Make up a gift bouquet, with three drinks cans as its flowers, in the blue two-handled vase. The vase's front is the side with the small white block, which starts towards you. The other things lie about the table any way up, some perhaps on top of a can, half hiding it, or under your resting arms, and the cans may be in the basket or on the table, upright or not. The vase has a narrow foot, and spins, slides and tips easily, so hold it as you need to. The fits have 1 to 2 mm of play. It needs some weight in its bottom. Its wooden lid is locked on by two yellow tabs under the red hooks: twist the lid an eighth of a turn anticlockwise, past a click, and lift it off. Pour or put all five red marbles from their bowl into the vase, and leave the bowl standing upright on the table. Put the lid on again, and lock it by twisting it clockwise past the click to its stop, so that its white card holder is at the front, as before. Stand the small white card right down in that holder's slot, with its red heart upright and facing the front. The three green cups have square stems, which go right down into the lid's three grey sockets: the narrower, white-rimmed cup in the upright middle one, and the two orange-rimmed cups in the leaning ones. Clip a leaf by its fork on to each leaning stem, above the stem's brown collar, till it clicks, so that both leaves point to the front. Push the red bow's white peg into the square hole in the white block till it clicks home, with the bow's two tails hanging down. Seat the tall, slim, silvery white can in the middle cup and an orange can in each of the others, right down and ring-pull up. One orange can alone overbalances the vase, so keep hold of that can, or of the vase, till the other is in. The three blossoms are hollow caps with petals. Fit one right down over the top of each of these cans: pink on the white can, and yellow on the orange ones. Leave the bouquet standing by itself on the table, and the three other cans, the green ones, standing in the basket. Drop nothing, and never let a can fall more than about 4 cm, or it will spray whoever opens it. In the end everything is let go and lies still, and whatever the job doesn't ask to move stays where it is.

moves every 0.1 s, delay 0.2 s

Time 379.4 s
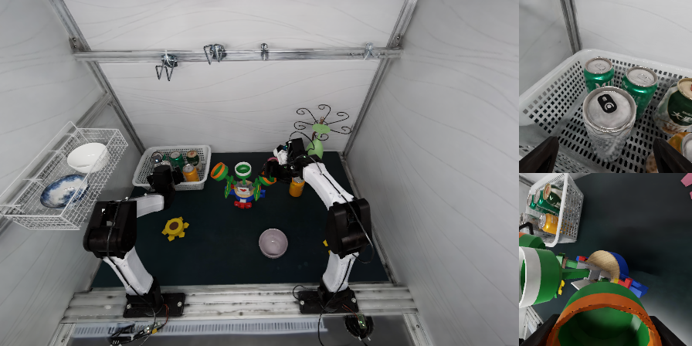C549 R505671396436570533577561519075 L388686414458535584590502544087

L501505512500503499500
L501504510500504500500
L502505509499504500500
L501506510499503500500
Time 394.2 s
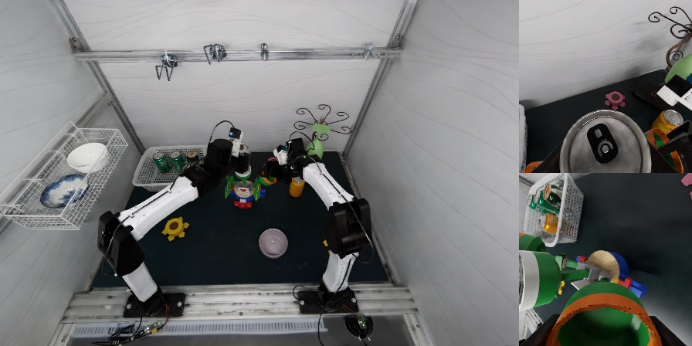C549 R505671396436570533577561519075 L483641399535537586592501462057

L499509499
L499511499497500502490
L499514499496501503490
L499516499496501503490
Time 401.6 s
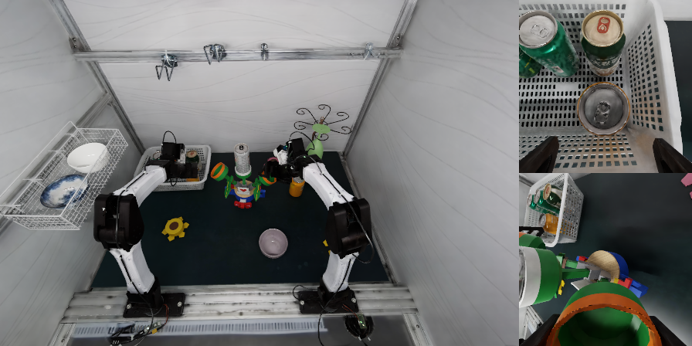C549 R505671396436570533577561519075 L414687414500579562600500501087

L500506500
L499513500498500500500
L501516508500501499500
L502518513500501498500
L502520516
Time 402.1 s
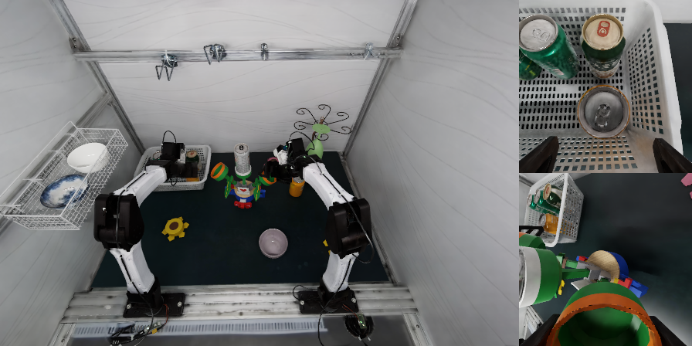C549 R505671396436570533577561519075 L414688415500578562600500501087

L503516516
L503511514
L503505509
L503504507
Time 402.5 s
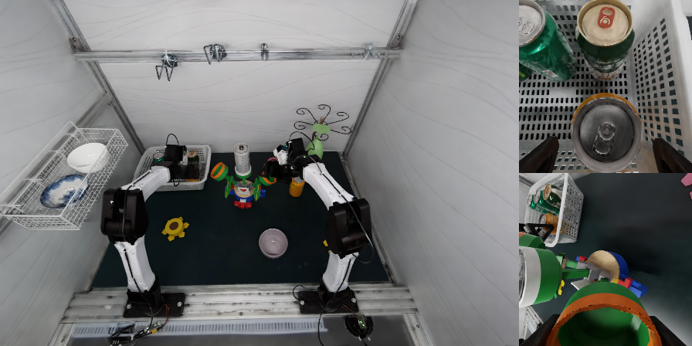C549 R505671396436570533577561519075 L413695419499579561600500501087

L503504507
L503507507
L503508506499501499500
L503508504
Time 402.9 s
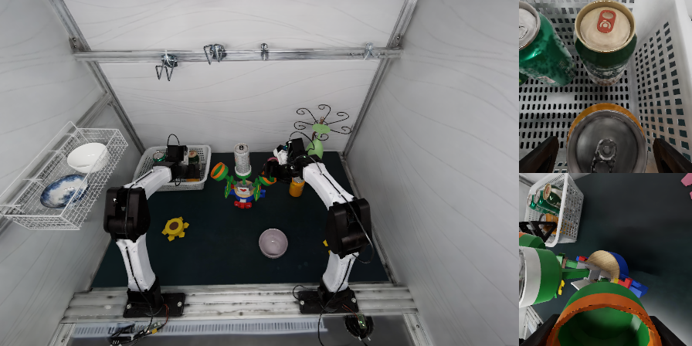C549 R505671396436570533577561519075 L413697421499578562600500501087

L503506504
L503504501
L503503501
L502502500
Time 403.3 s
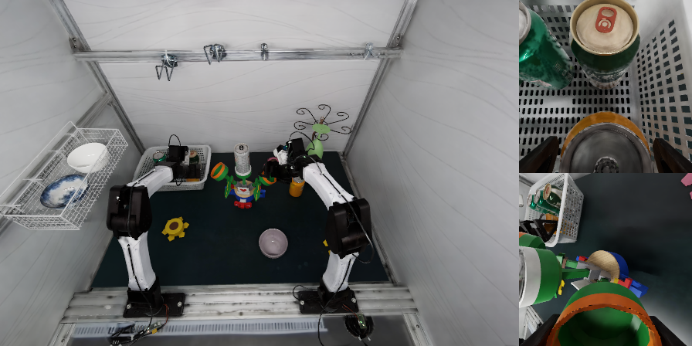C549 R505671396436570533577561519075 L413699423499579562600500501087

L500501500500500500500
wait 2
L501502499499500500460
L501502499499500500460
L501502499499500500460
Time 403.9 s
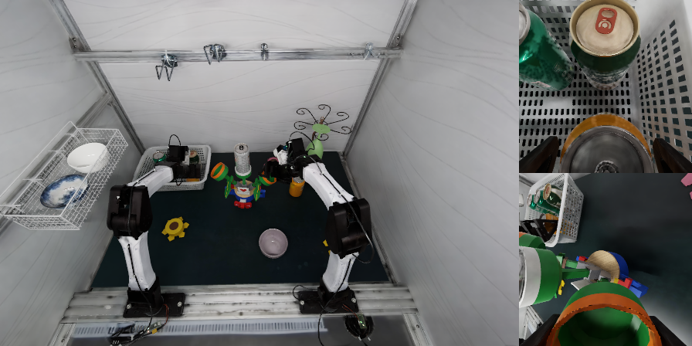C549 R505671396436570533577561519075 L413699423499578562600500501068

L500502499499500500460
L500502499499500500460
L500502499499500500460
L500502499
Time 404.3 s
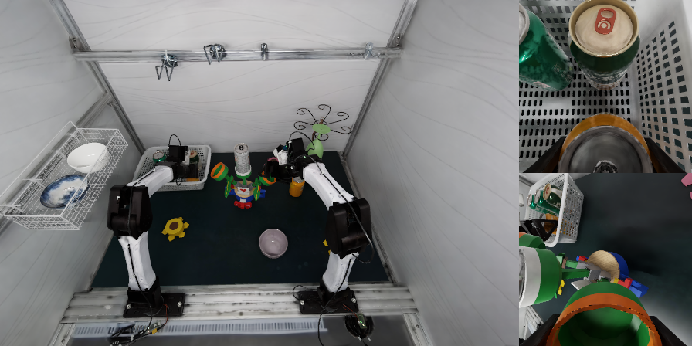C549 R505671396436570533577561519075 L413699423499578562600500501066

hold
L500502499
L500502499
L500502499
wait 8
L500496496
L500492493498500500490
L500484492
L499477491497500500490
L500466491
L500454493
L500441498503500500490
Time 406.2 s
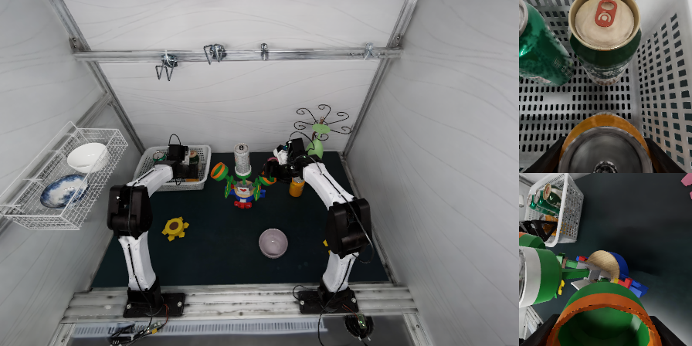C549 R505671396436570533577561519075 L413698420499582557600500501066

L500433499505500500490
L501434501506500499490
L501439503506500499490
L506442503508501499490
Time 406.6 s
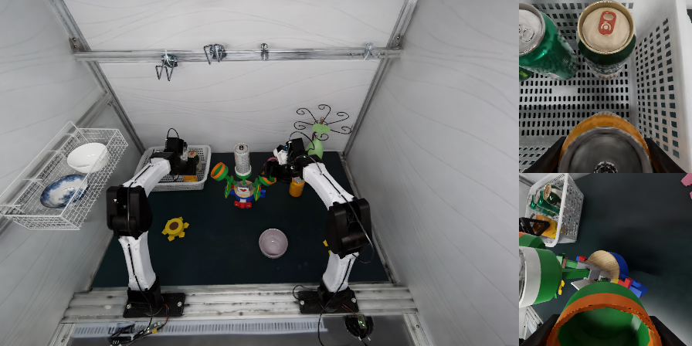C549 R505671396436570533577561519075 L413689420499585553600501501066

L512444504509503498490
L513443502511502497490
L512438500513501496490
L511434500515501495490
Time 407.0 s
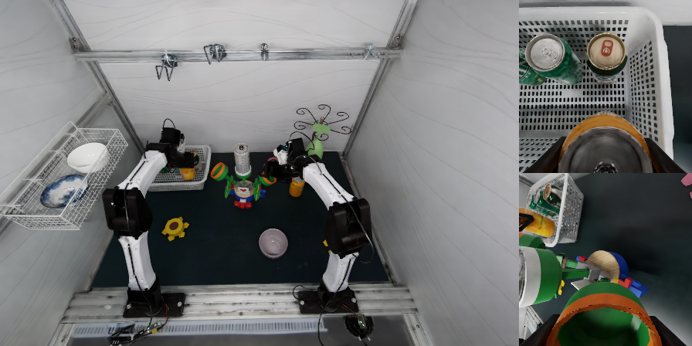C549 R505671396436570533577561519075 L413678420499584554600501501066

L509429499517502494490
L513417493519502488490
L517405487520502483490
L523397480519501474490
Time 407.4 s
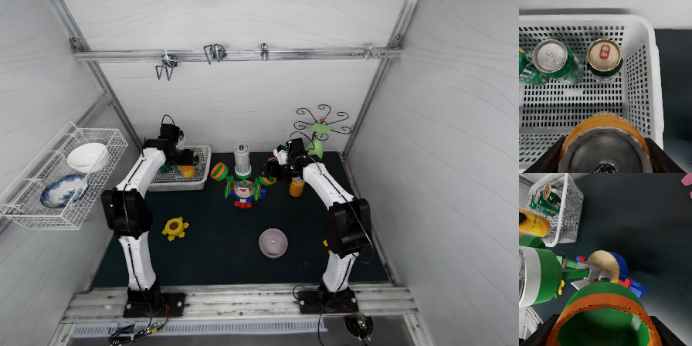C549 R505671396436570533577561519075 L414674419501584555600499501066

L525394476518499467490
L526405472512497462490
L527418468506496459490
L529434470502496461490
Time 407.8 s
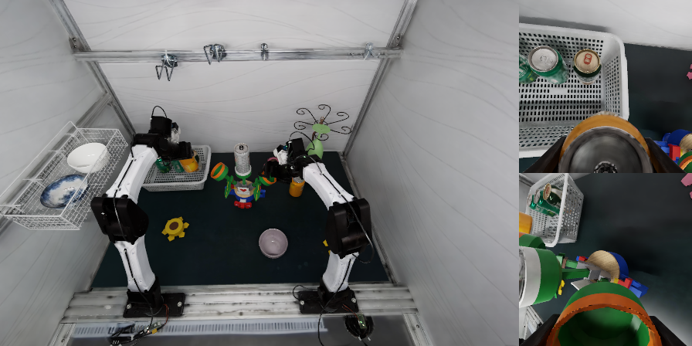C549 R505671396436570533577561519075 L419657414518578560597476503066

L532445470499496463490
L533454475501497470490
L532457480503498476490
L531464484507500483490
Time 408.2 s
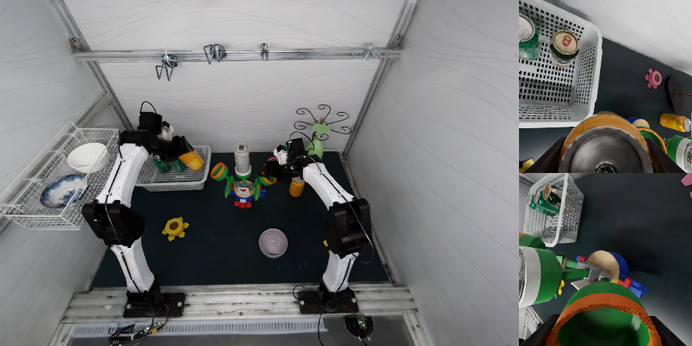C549 R505671396436570533577561519075 L425652408536576555584449516066

L530469489510502488490
L530471491512503491490
L527468495514503492490
L521463498516503493490
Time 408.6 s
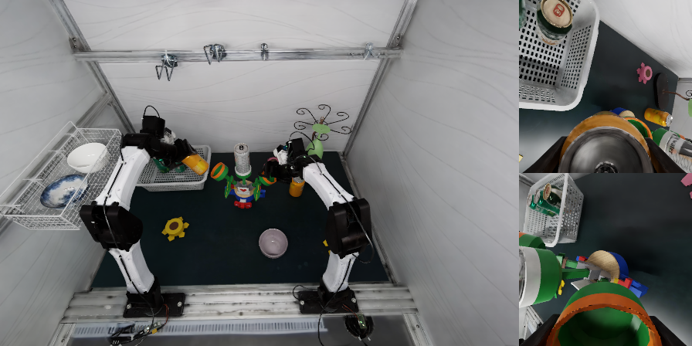C549 R505671396436570533577561519075 L430656404540577550579444523066

L516459499516503493490
L513456499516503494490
L512456499515503494490
L512456498515503494490
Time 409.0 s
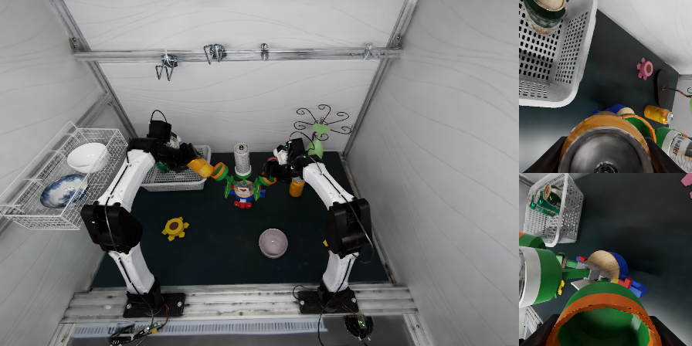C549 R505671396436570533577561519075 L433659403541576550579443523066

L512457498515503494490
L512457498515503494490
L512457497515503494490
L511458498514503495490
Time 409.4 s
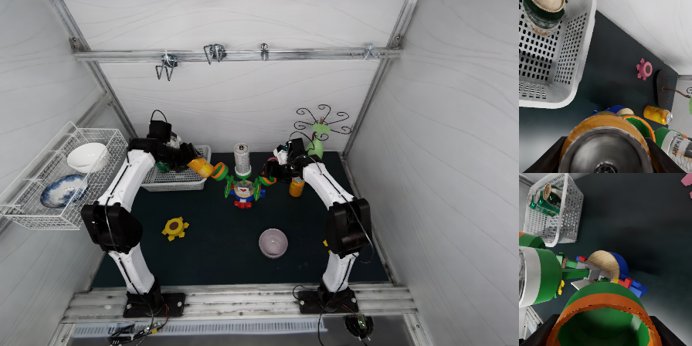C549 R505671396436570533577561519075 L433658403541576551578442523066

L508465499512502495490
L504478501508501497490
L501492503503501498490
L500503504
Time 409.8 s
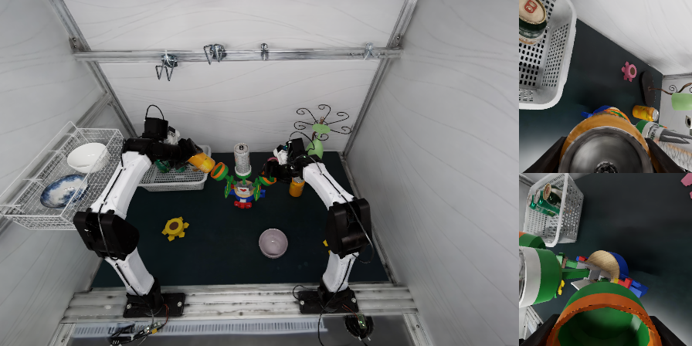C549 R505671396436570533577561519075 L436647402546567559576436513066

L499506503
L499506503
L499506503
L499506503
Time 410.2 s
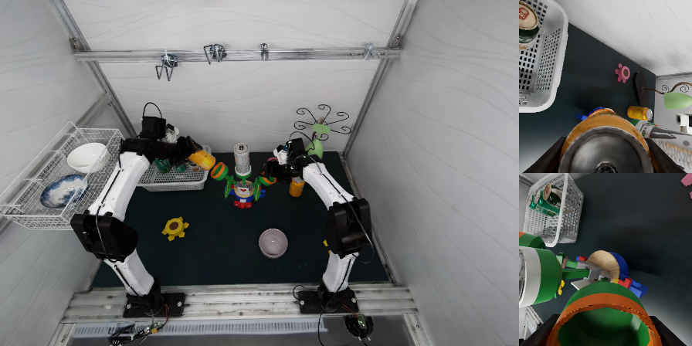C549 R505671396436570533577561519075 L436646402547566559575436512066

L500505502
L500502501
hold
L499498499
hold
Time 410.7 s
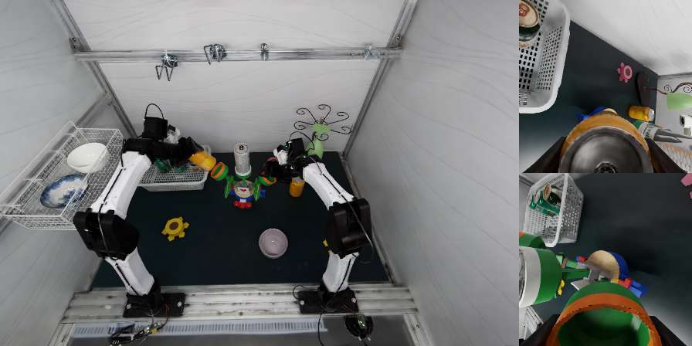C549 R505671396436570533577561519075 L436648403547567558576436513066

hold
hold
L501502499
L503503499
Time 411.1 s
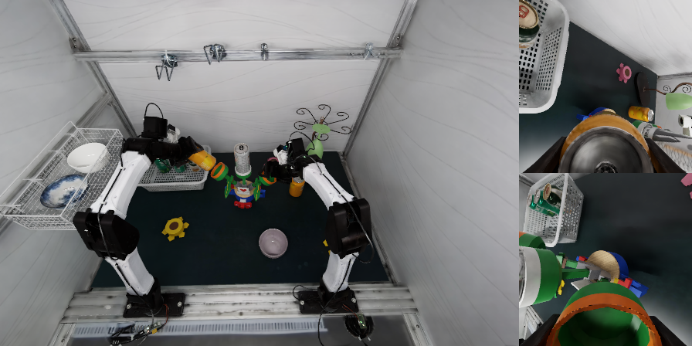C549 R505671396436570533577561519075 L436648403547567558576436513066

L505505499
L505507500
L506509500
L506509500
L505508501
L503505502502498501490
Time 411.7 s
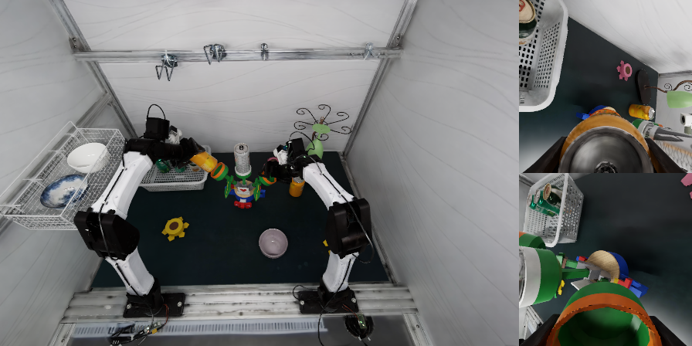C549 R505671396436570533577561519075 L438650402548568556576436513066

L501501502503497501490
L500499502503497501490
L499498502503497501490
L498497501503498501490
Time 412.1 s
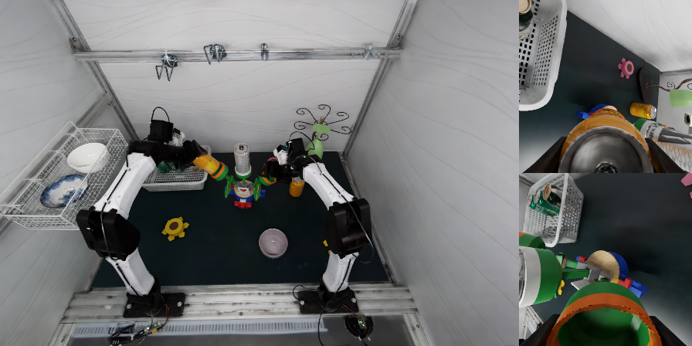C549 R505671396436570533577561519075 L440652403547568556576436514066

L498497501503498501490
L498497500503498501490
L499496500503498500490
L499493499503499500490
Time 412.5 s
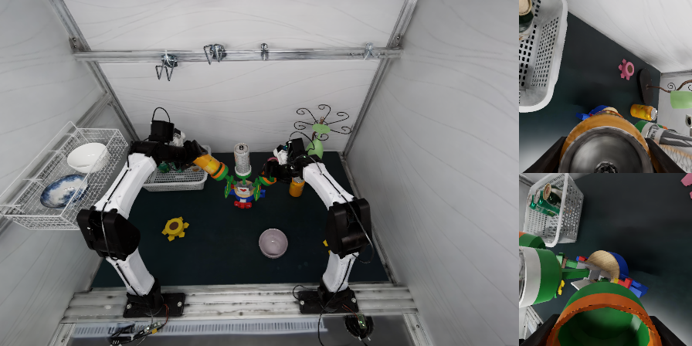C549 R505671396436570533577561519075 L440653403546568556576437514066

L500492499
L500494500
L502500500
L504506500
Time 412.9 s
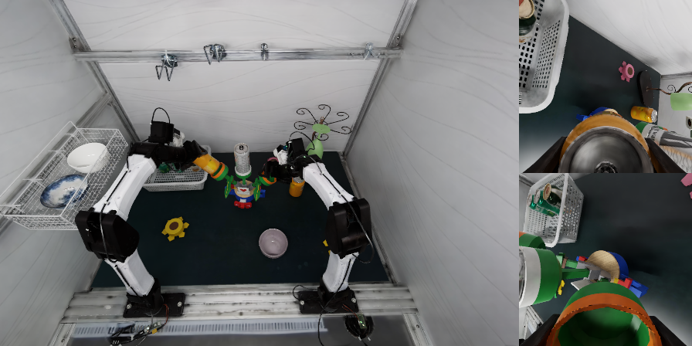C549 R505671396436570533577561519075 L439651403546567559576436513066

L505510500
L506510499
L505508500
L505507500
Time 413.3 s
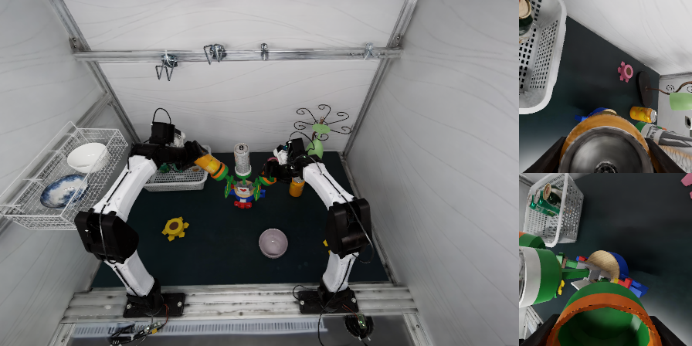C549 R505671396436570533577561519075 L441653403546567559576436513066

L505506500
L505508500
L505510500
L506511500
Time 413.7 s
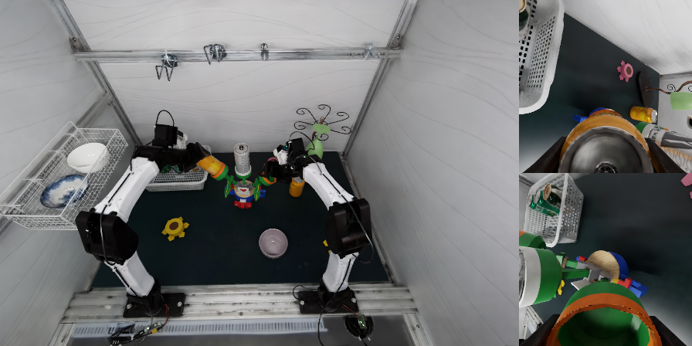C549 R505671396436570533577561519075 L443654403546566559576436512066

L505510500
L504508500499500500490
L503507499
L502507499498500500490
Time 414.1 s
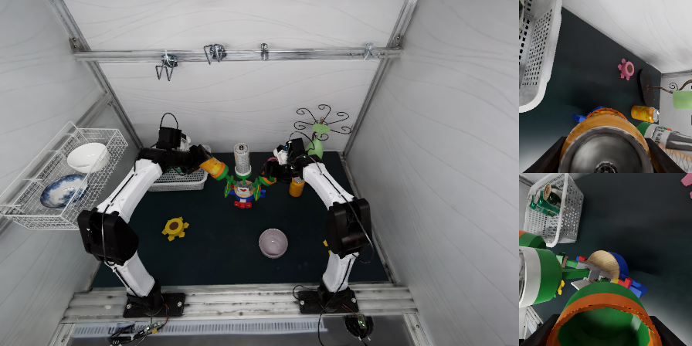C549 R505671396436570533577561519075 L445657402546567558576436513066

L502508498
L502509498497500500490
L503510497497500501490
L503510497496501501490
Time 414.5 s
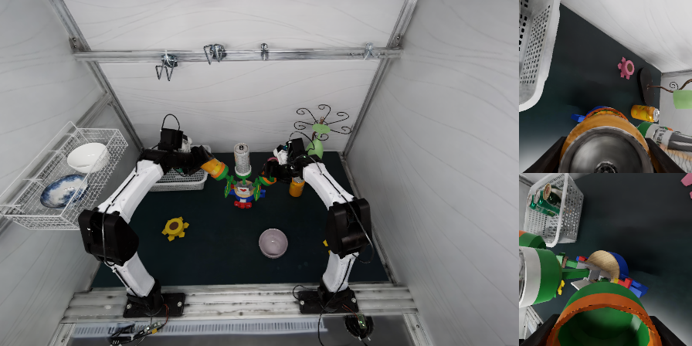C549 R505671396436570533577561519075 L446658402547567558576436513066

L503511497496501501490
L503513496496501500490
L503514496495501500490
L504514496495501500490
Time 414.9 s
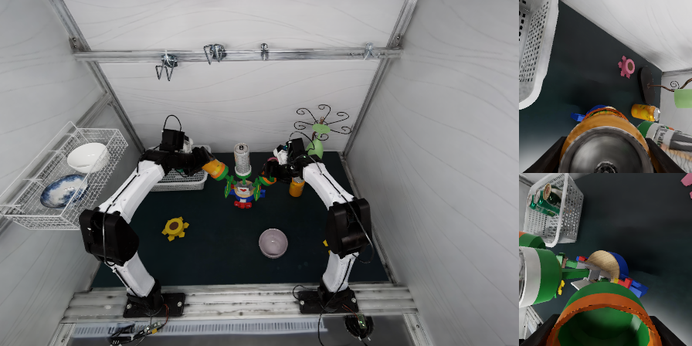C549 R505671396436570533577561519075 L447659402547567557576436513066

L504514496495501501490
L504514496495501501490
L504514496495501501490
L504514496495501500490
L504514496495501500490
L504514496495501500490
L503514496495502501490
L503513497495502501490
L500500500500500500490
